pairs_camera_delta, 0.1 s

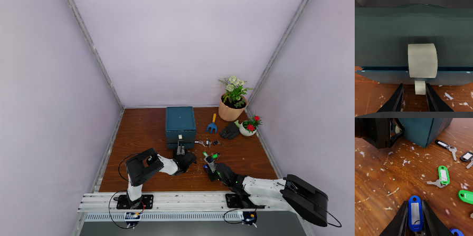R 188 320 843, -49 -7 87, 78 -49 40, 24. L 14 219 913, -8 -39 92, 100 -1 8, 44. Camera 867, -1 -65 -76

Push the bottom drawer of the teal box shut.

R: position x=+0 y=+0 z=+0 grip=-3 | L: position x=+7 y=-9 z=+1 rotation rx=+1.1 ry=+2.0 rz=-1.7 grip=+1
